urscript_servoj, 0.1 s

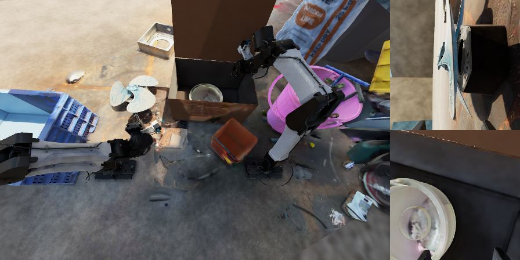R joints 17 111 113 -60 -7 5, 458 -235 228, 46 28 -84, 28 -95 -16, 52. L joints -69 64 14 7 -76 42, 222 279 126, 97 18 -16, -14 -12 -98, 44. Camera -84 16 710, 39 -5 -92, -1 -100 5
servoj([0.2984, 1.9397, 1.9734, -1.0503, -0.1268, 0.0955]) # right
rq_move(116) # right
servoj([-1.2052, 1.1183, 0.2403, 0.1266, -1.3250, 0.7343]) # left
rq_move(137) # left

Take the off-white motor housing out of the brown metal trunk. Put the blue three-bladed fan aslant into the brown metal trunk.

servoj([0.3829, 2.0136, 1.9960, -1.1526, 0.0071, 0.2458]) # right
rq_move(115) # right
rq_move(135) # left
